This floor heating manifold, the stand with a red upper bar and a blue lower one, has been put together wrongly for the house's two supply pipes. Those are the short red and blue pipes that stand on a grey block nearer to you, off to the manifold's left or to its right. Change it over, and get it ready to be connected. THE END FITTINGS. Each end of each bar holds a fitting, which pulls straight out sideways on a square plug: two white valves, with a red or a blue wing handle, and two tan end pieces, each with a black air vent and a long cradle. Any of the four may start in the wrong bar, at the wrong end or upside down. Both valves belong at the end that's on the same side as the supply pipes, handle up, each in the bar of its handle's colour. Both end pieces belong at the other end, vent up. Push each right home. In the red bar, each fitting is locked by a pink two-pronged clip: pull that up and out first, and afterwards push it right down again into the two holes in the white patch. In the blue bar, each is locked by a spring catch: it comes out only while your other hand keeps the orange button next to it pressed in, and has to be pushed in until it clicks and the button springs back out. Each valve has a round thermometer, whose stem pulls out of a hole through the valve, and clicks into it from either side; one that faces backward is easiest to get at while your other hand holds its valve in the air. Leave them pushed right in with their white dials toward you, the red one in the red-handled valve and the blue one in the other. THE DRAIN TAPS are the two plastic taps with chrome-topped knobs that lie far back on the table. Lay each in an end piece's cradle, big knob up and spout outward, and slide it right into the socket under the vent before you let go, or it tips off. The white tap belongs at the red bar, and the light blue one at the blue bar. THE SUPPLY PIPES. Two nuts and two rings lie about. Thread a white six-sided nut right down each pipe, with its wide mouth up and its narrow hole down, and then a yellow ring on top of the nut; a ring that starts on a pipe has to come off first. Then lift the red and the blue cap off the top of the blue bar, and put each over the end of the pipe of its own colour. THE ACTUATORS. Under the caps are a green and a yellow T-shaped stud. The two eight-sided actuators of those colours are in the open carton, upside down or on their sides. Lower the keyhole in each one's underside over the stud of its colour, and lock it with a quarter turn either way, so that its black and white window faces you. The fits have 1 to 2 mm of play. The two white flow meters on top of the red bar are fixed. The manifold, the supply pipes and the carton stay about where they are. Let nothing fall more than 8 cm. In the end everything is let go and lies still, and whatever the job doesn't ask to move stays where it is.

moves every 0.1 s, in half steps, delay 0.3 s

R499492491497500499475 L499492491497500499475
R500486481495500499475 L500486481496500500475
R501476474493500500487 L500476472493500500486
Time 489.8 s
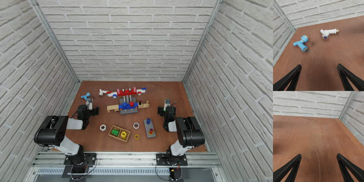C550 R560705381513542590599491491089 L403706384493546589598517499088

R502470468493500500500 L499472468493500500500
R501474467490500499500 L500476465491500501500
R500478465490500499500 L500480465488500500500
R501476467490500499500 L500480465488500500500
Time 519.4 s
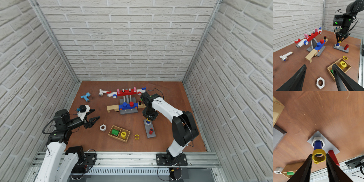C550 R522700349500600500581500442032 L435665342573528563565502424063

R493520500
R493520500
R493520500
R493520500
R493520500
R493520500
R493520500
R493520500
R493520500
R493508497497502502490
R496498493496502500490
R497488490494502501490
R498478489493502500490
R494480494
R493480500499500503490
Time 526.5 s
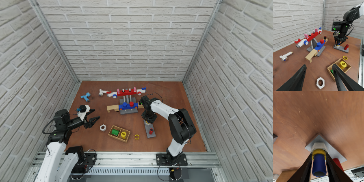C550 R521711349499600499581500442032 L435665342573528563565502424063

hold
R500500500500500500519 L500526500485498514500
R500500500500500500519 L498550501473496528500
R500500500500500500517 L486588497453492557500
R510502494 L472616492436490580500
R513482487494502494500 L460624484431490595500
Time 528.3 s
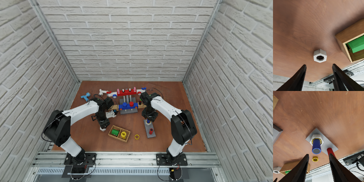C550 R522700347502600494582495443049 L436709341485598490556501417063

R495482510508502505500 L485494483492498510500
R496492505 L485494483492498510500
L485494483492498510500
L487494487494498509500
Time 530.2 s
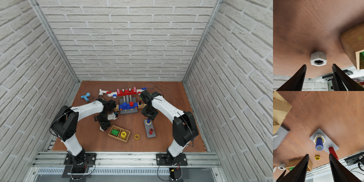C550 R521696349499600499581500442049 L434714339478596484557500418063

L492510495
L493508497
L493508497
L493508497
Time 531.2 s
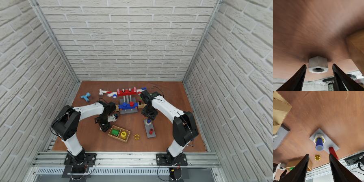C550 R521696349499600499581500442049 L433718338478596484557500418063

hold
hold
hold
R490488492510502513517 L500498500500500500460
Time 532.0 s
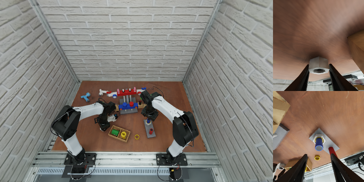C550 R521697347496600499581503441066 L432718338478596485557500418042

R442410477549514573500 L500498500500500500460
R444408473548514576500 L497480495498500501490
R446402469549514580500 L495462491497500502490
R452402471548514579500 L506432491499508487490
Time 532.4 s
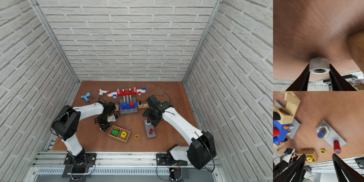C550 R517686340468592523570539440066 L432718338478596485557500418043

R458400476544512576500 L520406495503516470490
R463396478544510581500 L552388501513530441490
R469386472547508586500 L582380500519542419490
R476376468550506594500 L611386498523550407490
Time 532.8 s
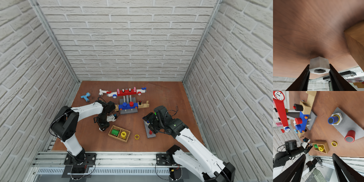C550 R513676331441568544546573449066 L432712338481597486554499416043

R482362466551504600500 L632392497526554400490
R475374497544506584500 L647398500528554399490
R464386522536508567500 L653400501531552397490
R456432536522506536500 L653398498533554396490
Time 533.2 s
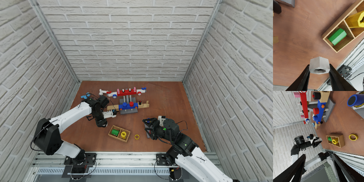C550 R509666323421530554512593465066 L443695337517599498535492407043

R454472532513502513500 L651396491533556396490
R472476519511502507500 L648386485534562398490
R486464511513502511500 L643378481537564398490
R499452505515504514500 L634372478539566399490
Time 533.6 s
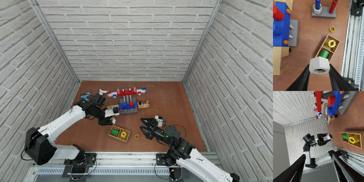C550 R502663325418514555497596471066 L461683337557582502511494401043

R501452506515504514500 L626370473539568399490
R500458504514502512500 L609380471538564409490
R500458504514502512500 L595394471535560418490
R499462503513502511500 L566434478521544445490
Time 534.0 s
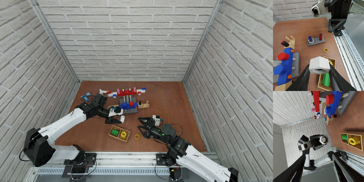C550 R501664326418515555498596471066 L479670335586551492485510402043

R501472502510502508500 L547466485507528470490
R501480502508500505500 L526480489501516483490
R503490501 L518480491502512487490
R500496500 L513474490503510486490
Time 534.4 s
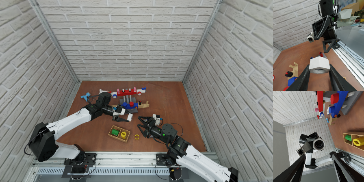C550 R500660327418509556493597475066 L490663333593529478471525408043

L513478490502510487490
L510480489503510489490
L510482489501510490490
L508486490500508493490
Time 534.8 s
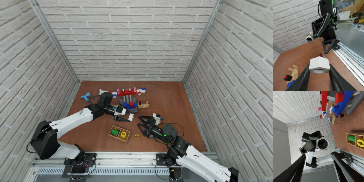C550 R500658327418506556492597477066 L491662333593528478470526408043

L506490494501506495490
L503492498
L503496501
hold
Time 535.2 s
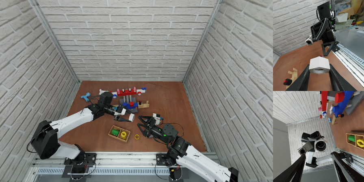C550 R500658327418506556492597477066 L492661332593524474468527409043

hold
hold
hold
hold
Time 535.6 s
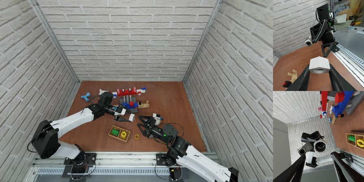C550 R500658326418506556492597477066 L493660332593524473467528410043

hold
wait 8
R488494512500502500500
R476492522501504502500
R465486531502506503500
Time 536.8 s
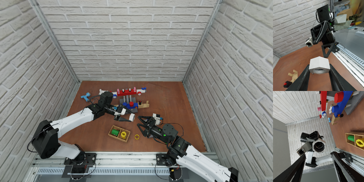C550 R500659326418507556493597477066 L493660332593523473467528410043

R462474530508506509500
R467464527510504513500
R471460522511502514500
R484470512507502512500
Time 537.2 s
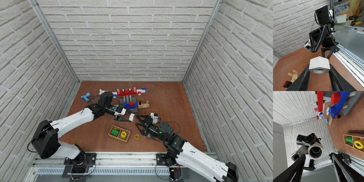C550 R495662330418514556498596473066 L493660332593524473467528410043

R493482504504502507500
R500484500503502505500
R500486500503502505500
R500484500503502505500
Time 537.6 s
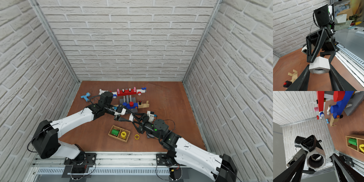C550 R492663333418513556497596473066 L493660332593524473467528410043

R500486500503502505500
R502484499503502505500
R502484499503502505500
R500486500503502505500
R500488500503502505500
R500490500
R503494501
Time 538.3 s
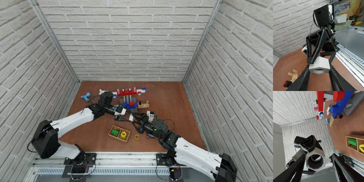C550 R491662333418513556497596474066 L493660332593524473467528410043

R502498499
R500500500
R500504500
R500506500
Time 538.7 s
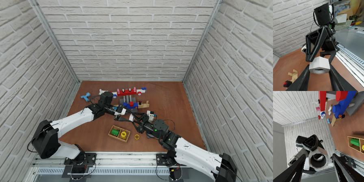C550 R492660333419510557495597476066 L493660332593524473467528410043

R500506500
R500506500
R500506500
R500506500
R500506500
R500504500499498498460
R499504498499498498460
R499504498499498498460
R499502498500500500460
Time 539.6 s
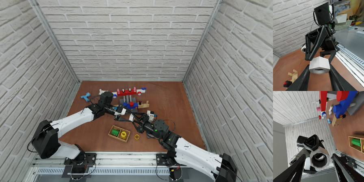C550 R492660333419510557494597475047 L493660332593524473467528410043

R499502498500500500460
R500502500500500500460
hold
hold
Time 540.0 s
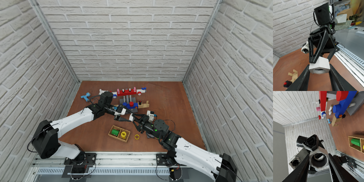C550 R492660333419510557494597475042 L493660332593524473467528410043

hold
hold
L500500500498500501515
L500500500498500501515
L500500500498500501514
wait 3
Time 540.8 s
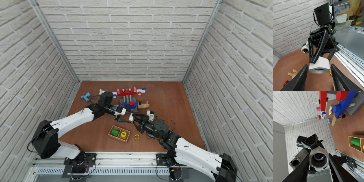C550 R492660333419510557494597475042 L493660332593524473467528410056

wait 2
L482500501
L466498502498502501500
L446494500496506500500
L431484498495508499500
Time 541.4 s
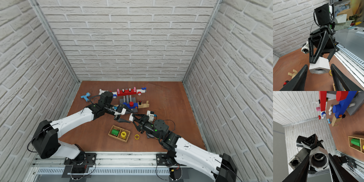C550 R492660333419510557494597475042 L492660332593524473467527410056

R511524498494500483490 L439476500500506496500
R520546498487502463490 L453472503503504493500
R547586488474502429490 L469476495505504492500
R573606482466504406490 L482478490503506493500
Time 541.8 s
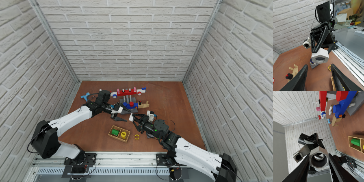C550 R492661333419510557495597475042 L485661335593526474468524409056

R596606473463502392490 L489484486501506495500
R615614466459502382490 L492482486501504495500
R620602467460502384490 L491484489500504493500
R622592470461500386490 L491484489500504493500
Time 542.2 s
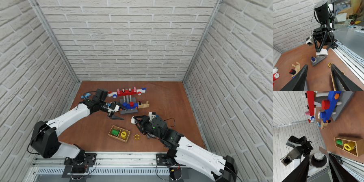C550 R497670331427542555524590464042 L482659336593527474468526409056

R620574474464498391490 L492486491501504495500
R620554479467498396490 L495492491
R615544482468496400490 L497496495
R615540484466496401490
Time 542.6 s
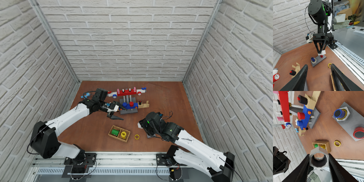C550 R510682329459581543563559449042 L481658335593525473467527410056

R599536489472498414490
R584534491475498424490
R552534497485498453490
R524530504494500478490
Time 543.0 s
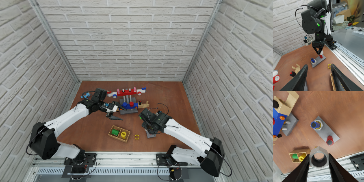C550 R520691329498596527581517444042 L481657335593524472466528410056

R515514502501500490490
R519508500499500491490
R523504495497500488490
R525500494496500486490
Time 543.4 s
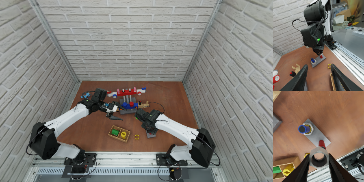C550 R522696330510597523583505444042 L481657335593524472466527410056

R528500492496500486490
R527500491496500486490
R527500491496500486490
R523500491495500489490
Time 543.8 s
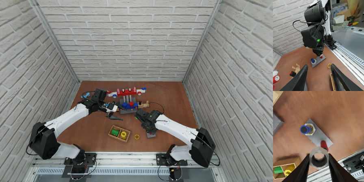C550 R522697330509597524583506444042 L481657335593524472466527410056

R517500494497500490490
R510500497
hold
hold
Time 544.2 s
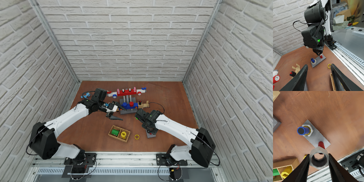C550 R524697329514596522583501444042 L481657335593524472466527410056

R497498502
R497498502
R497498502
R497498502
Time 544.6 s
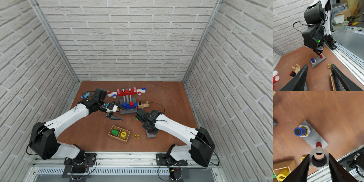C550 R525697329516596522583499444042 L481657335593524472466527410056

R497498502
R497498502
R497498502
R497498502
R497508502501504502490
R498518504503506501490
R499518503503506501490
R503518501502506499490
R505514497
R508512493499504498490
R508516493
R506520494
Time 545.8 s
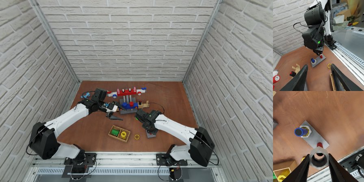C550 R525698330515596523582500443042 L481657335593524472466527410056

R506524494
R506526494
R506522494
R504518495
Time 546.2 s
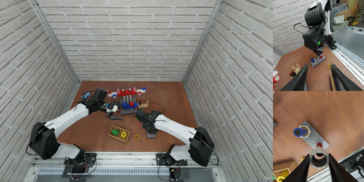C550 R525699330516596522582500443042 L481657335593524472466527410056

R502512496
R502512496
R502512496
R502512496
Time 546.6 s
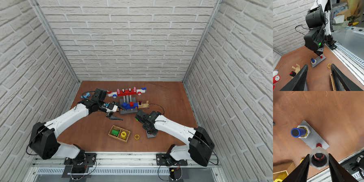C550 R525700329516596522582499443042 L481657335593524473466527410056

R502510496
R502506496
hold
hold
hold
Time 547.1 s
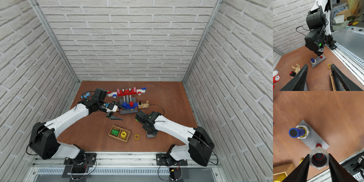C550 R526701329516596522581500442042 L481657335593524473466528410056

R498514501
R495528503501500502490
R492540507
R487544510503498505490
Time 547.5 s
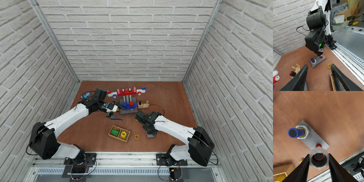C550 R526702329516596522581500442042 L481657335593524473466528410056

R486542511504498507490
R487542510504498507490
R493536504502498503490
R499530498497498499490
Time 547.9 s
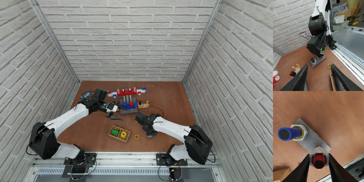C550 R526709329517596522581499442042 L481657335593524473466528410056

R499516498
R500506500
hold
hold
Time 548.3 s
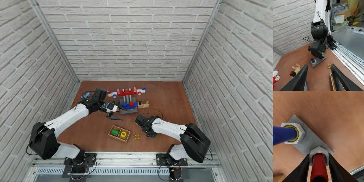C550 R526714329517596522581499442042 L481657335593524473466528410056

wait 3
R499502498498500501518 L477498493497502502500
R499502498500500500518 L454494486495504503500
R499502498500500500517 L431480474489506502500
L417470459486510499500
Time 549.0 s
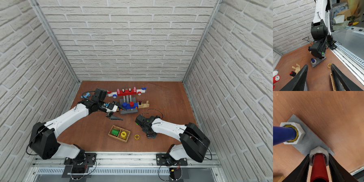C550 R526714329517596522581499442043 L481658335593525473466527410056

R499480491497500499500 L432474473491508496500
R501462483496500498500 L451480492496504493500
R502438476495502496500 L476486491496504493500
R501416474497504495500 L490488487496504493500
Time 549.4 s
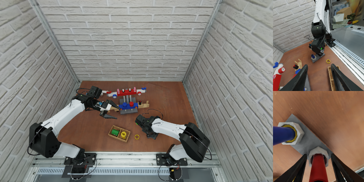C550 R526715329517596522581499442059 L469654336593528475467528410056

R485412455496502500500 L500488484495504491500
R479418438492500502500 L502488487493502492500
R435460439478496511500 L501488490493502492500
R394496452468492517500 L501488490491502494500
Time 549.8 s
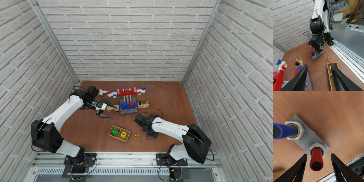C550 R525706326519596520581496442059 L466654336592528474466529411056

R367526480464486526500 L502490492492502495500
R355538499468478536500 L501494495495500496500
R392528511480482533500 L502496499
R426516517491486524500
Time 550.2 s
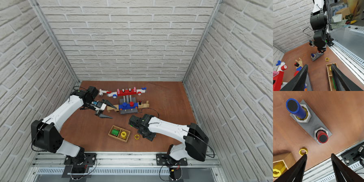C550 R513704320514599508585492447059 L466653335593526473466528410056

R459502513498492515500
R473494509499494510500
R478488506501496509500
R483488506501498506500
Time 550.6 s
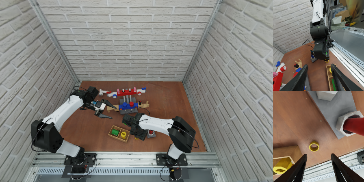C550 R502710320504600500588497453059 L466652335593524473467528410056

R485488507
R485488507
R489490505
R494494501
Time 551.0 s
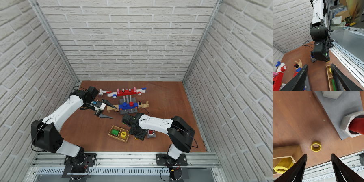C550 R500710321502600500589498454059 L466652335593524473467528410056

hold
hold
hold
hold
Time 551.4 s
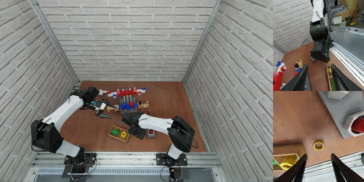C550 R499709321500600501589500455059 L466653335593524473467528410056

R500504500500512500495
R499506498498526501495
R496518500498536501500
R492530502499540503500
R491542505500528504500
R493552504502516503500
R499554503501508502500
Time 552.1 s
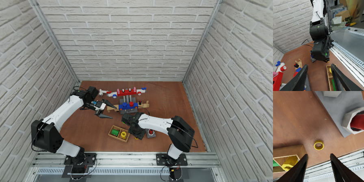C550 R498710321500600500584500445055 L466653335593524473467528410056

R501552502501504502500
R508536498499504498500
R515522493498504497500
R515512493
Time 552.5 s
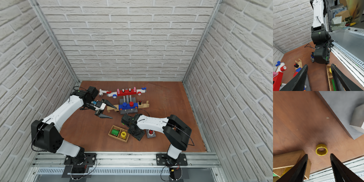C550 R497717322499600500581501442055 L466652335593524473467528410056

R516512492
R516512492
R515512493
R515510493
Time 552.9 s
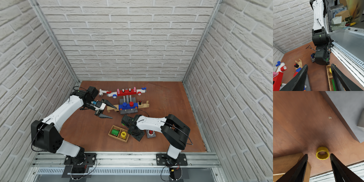C550 R497718322499600501581502441055 L466652335593524473467528410056

R513510494
R511508495
R505502497
hold
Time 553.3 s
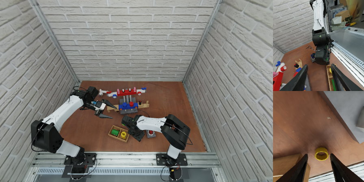C550 R498719322500600500581500441055 L466652335593524473467528410056

hold
hold
hold
R498498501500498500460
